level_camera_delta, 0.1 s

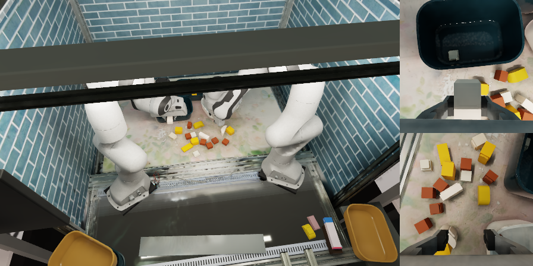R 76 1078 900, -2 100 1, -41 -2 91, 52. L -170 1073 890, 2 100 2, 100 -2 5, 31. Camera 1191, 0 81 59, 100 0 0

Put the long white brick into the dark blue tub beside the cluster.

R503498454499491499501 L512501545499496501494
